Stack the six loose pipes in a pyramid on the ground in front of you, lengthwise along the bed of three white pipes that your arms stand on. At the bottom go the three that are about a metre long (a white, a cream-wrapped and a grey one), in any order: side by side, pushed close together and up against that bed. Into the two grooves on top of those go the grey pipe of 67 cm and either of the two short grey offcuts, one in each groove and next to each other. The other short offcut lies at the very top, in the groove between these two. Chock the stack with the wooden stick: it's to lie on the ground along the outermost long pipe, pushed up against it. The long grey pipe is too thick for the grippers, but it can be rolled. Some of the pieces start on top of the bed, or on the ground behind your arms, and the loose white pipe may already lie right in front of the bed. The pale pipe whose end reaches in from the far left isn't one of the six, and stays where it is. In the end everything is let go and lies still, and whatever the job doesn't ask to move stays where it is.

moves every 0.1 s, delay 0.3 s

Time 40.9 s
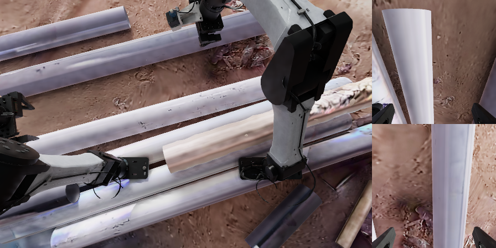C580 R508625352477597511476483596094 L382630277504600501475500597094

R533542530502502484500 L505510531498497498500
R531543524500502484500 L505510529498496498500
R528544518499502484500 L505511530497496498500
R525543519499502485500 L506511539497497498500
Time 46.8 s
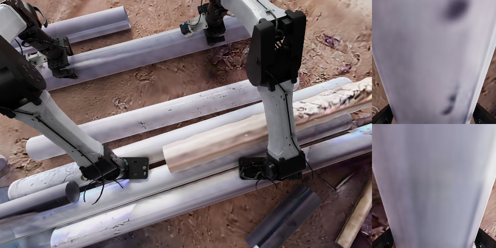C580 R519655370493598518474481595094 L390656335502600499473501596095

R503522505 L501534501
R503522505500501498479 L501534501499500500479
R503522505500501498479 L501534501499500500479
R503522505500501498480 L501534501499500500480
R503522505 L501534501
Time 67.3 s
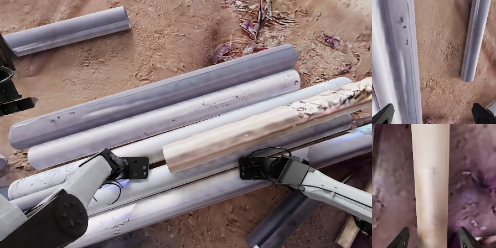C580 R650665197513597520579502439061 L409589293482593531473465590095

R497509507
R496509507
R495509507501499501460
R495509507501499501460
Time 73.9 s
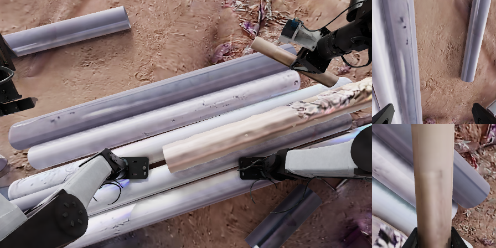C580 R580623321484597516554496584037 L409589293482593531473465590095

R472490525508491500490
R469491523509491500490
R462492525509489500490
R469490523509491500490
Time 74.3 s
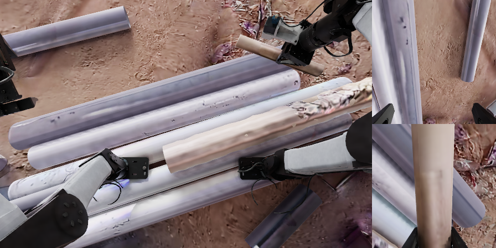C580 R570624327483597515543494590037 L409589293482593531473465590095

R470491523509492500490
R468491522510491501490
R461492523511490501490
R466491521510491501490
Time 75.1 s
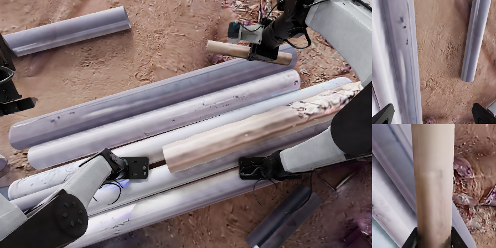C580 R549628332480597514522490597037 L409589293482593531473465590095

R464490523511492502490
R463489524511491502490
R456491526511489502490
R463489523511491503490
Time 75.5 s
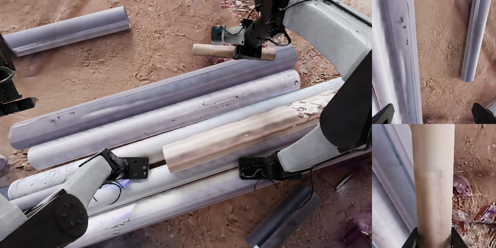C580 R537631335478597515511487599037 L409589293482593531473465590095

R463489522511491503490
R462489522511490503490
R455490525511488503490
R461489523511490503490
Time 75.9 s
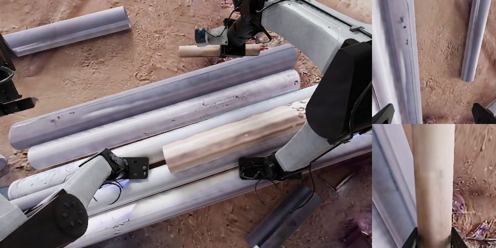C580 R526634338477596515501484599037 L409589293482593531473465590095

R460490520511491503490
R460490520511491504490
R454492523512491504490
R460490521511492504490
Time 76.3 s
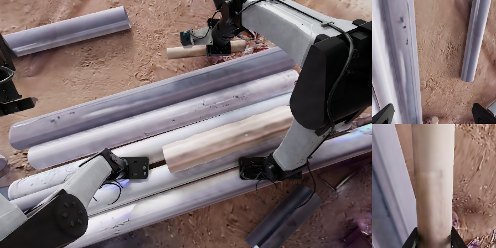C580 R515637341475596516492482598037 L409589293482593531473465590095

R459491519511494504490
R458491519511496504490
R452493520512496505490
R459491518511497505490
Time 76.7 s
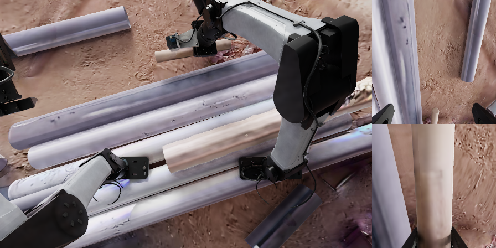C580 R504640342474595516484479596037 L409589293482593531473465590095

R459491518510498505490
R458491520511499505490
R451492522512499506490
R459490518510499506490
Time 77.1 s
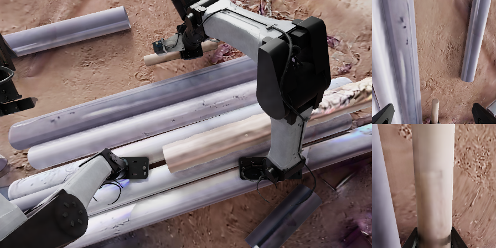C580 R493644343473595518478476595037 L409589293482593531473465590095

R457491516510499506490
R455490518510499506490
R450491521511499507490
R457489519510499507490
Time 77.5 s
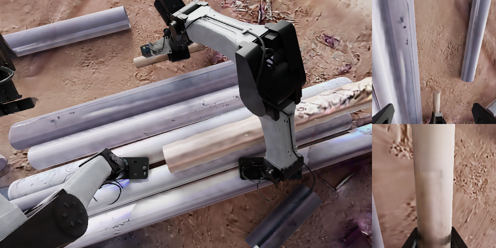C580 R483649344473594520476473593037 L409589293482593531473465590095

R458492516510499506490
R458493517510500506490
R459492519510500506490
R464497516508500506490
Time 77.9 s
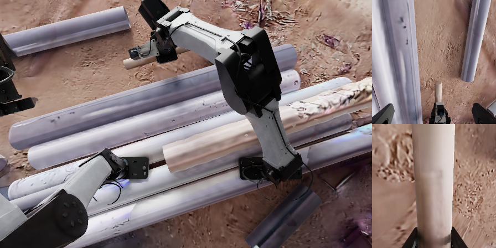C580 R472653346471593523473469591037 L409589293482593531473465590095

R472498515507500506490
R478496515507501505490
R481494517507501506490
R481490517508501506490
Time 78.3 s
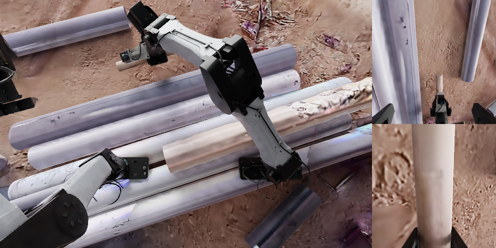C580 R463658348470592525472467590037 L409589293482593531473465590095

R480486517508501507490
R480485517508500507490
R479484517508500508490
R481482515508500507490
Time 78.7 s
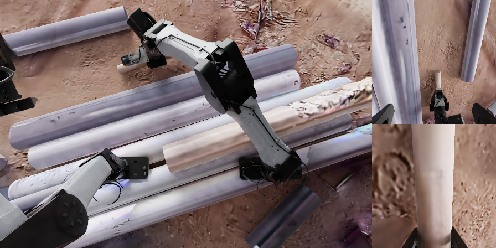C580 R462665348472593524472468590037 L409589293482593531473465590095

R481483515508500507490
R481486514507500507490
R482487514507500507490
R483486513507500506490
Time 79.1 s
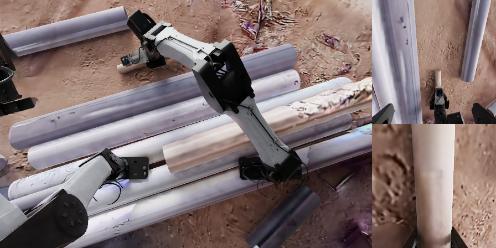C580 R461666349471592525472467590037 L409589293482593531473465590095

R484485512507500506490
R485485512506500505490
R485485512506501505490
R486485511506500505490
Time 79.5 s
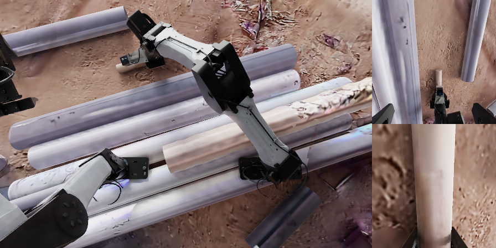C580 R460667350470592526472466590037 L409589293482593531473465590095

R487484510506500505490
R488484510506500505490
R488484510506500505490
R488484510506500505490
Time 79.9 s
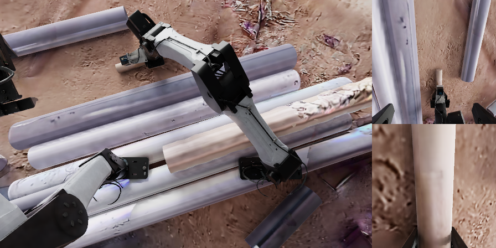C580 R459667350470592526473465590037 L409589293482593531473465590095

R488484510506500505490
R488484510506500505490
R488485509505500504490
R490486507504500504490
R493487506503500503490
R495490505503501502490
R496490505502501502490
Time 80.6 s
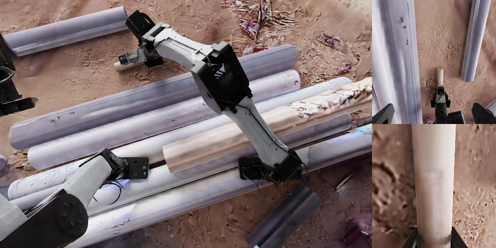C580 R458666351468591528473463589037 L409589293482593531473465590095

R496490505502501502490
R495490505502500502490
R495490505502500502490
R495490505502500502490
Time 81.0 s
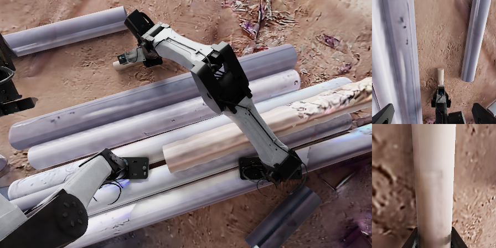C580 R458665351468590529473462589037 L409589293482593531473465590095

R496491504
R496492504
R497493503
R497493503
R497493503
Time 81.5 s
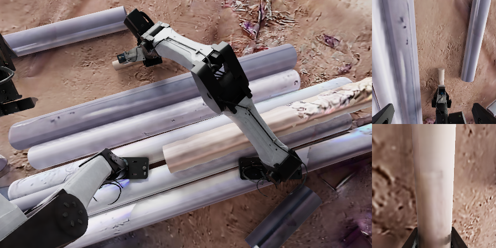C580 R457665352468590530474461588037 L409589293482593531473465590095

R497493503
R497493503
R497493503
R497493503
R497494503
R498494502
R498495502
R498495502
R498495502
R498495502
R498495502
R498495502
R498495502
R498495502
R498495502
R498499503
R498503504
R498509504
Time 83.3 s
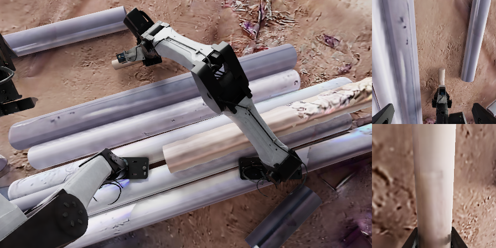C580 R457664352467590530474461588037 L409589293482593531473465590095

R500516503
R502522502
R502523500
R502519501
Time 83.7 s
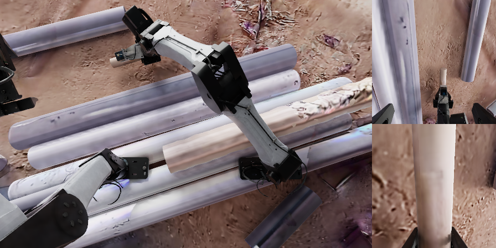C580 R456663353466589531475459588037 L409589293482593531473465590095

R501516502
R501513502
R503513500
R503512500499500500515
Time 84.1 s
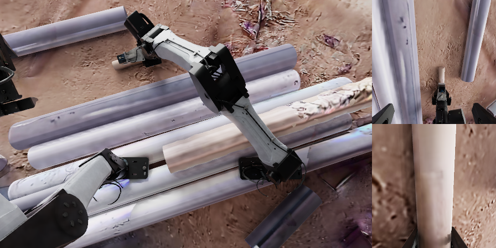C580 R456667353466589531474460588037 L409589293482593531473465590095

R503512500499500500515
R504513499499500499512
R507515496497500498500
R508516495497500497500
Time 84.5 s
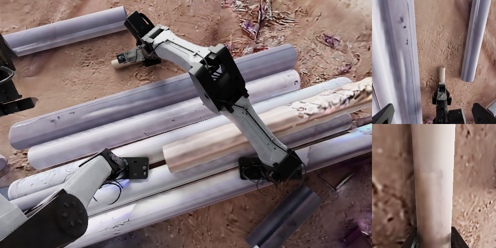C580 R455667354465588532475458587045 L409589293482593531473465590095

R508516495497500497500
R508516495497500497500
R508516495497500497500
R510513493497500497500
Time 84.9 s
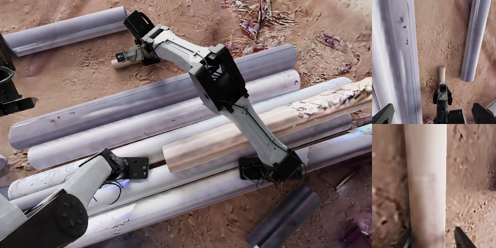C580 R454667355464587534475456587051 L409589293482593531473465590095

R512509492497500497500
R515496489496500497500
R517481487497500497500
R523466485496501496500
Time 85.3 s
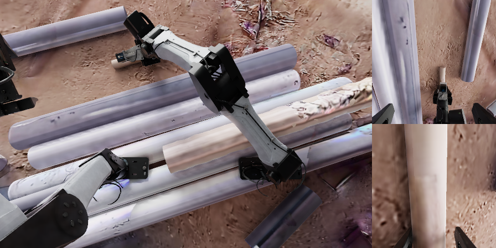C580 R454667355464587534476456587051 L409589293482593531473465590095

R525451488497503497500
R535446493498508498500
R545449496498513498500
R556465499496517497500
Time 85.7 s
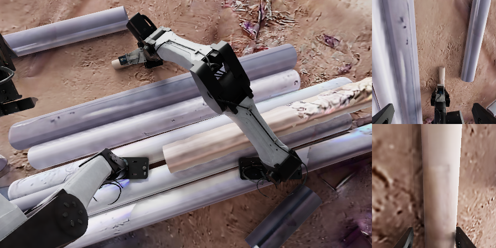C580 R458665351466589531475459588051 L409589293482593531473465590095

R560480501495519496500
R560490500495520496500
R544495497496514496500
R540491496497514497500
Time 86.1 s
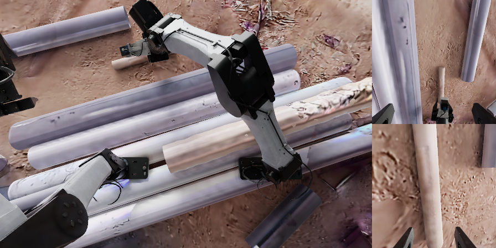C580 R467651350469588535483459590051 L409589293482593531473465590095

R541486496497515498500
R550483494497518498500
R555481495497520499500
R556482494497521499500
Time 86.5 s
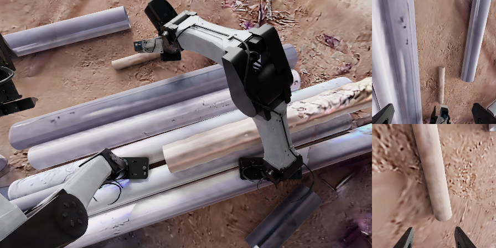C580 R480651350477591534495464593051 L409589293482593531473465590095

R552484492497520499500
R551486489496520498500
R552488487496520498500
R550489486496519498500
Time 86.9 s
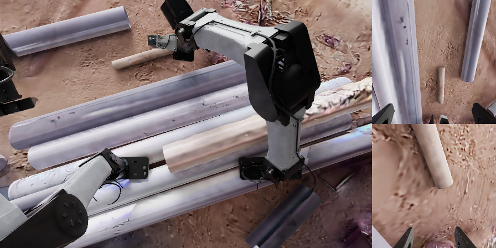C580 R495648348484592536512466593051 L409589293482593531473465590095

R551489484495520498509
R552489483494522498509
R546490483494519498505
R548490481494520498507
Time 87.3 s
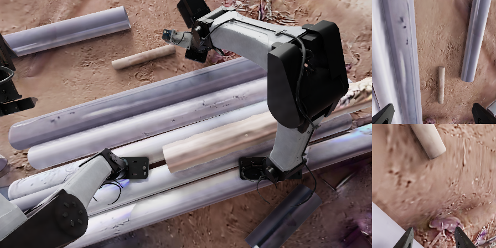C580 R506645346489593536527468591051 L409589293482593531473465590095

R550491478494521498507
R545492477494519498500
R546491476494520498507
R546491474493522499506
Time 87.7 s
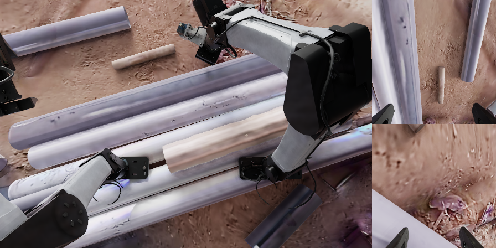C580 R519642344496594534545471584064 L409589293482593531473465590095

R541493475493519499500
R544492472493520499507
R544492469493521499507
R538494470493518499500
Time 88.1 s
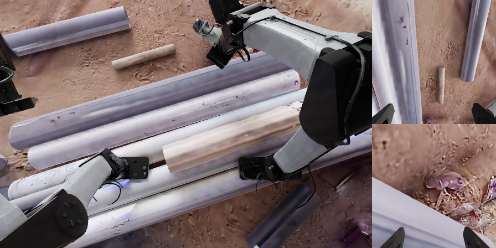C580 R530640340501595532561474575072 L409589293482593531473465590095

R539492468493520499507
R540493466493522500507
R536495467493518499500
R537493465492520500506
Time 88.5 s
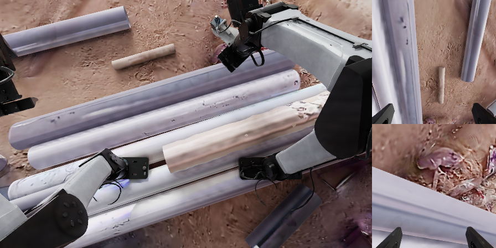C580 R540637335505596528574477563080 L409589293482593531473465590095

R537493463492522500506
R530496466493518500500
R531495464492520501500
R532494463492521501500
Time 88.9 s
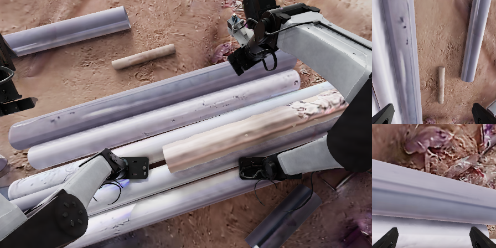C580 R550634330508597524585480549089 L409589293482593531473465590095

R536493462492525503500
R536492461491527503500
R532492461491528504500
R529493460491527505500
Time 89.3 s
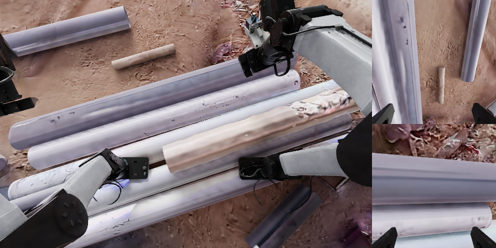C580 R558632324511597520594483531090 L409589293482593531473465590095

R527493459492527505500
R526493458492527505500
R523493458492528506500
R521494458492528506500
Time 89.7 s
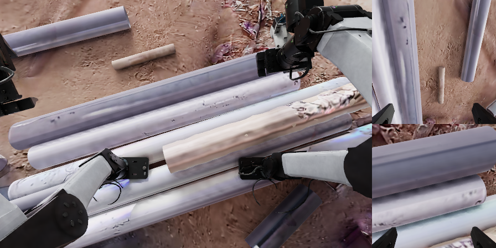C580 R569629318511598515599488505090 L409589293482593531473465590095

R519494457492528507500
R517494456492527507500
R515493456493527507500
R513494455493527507500
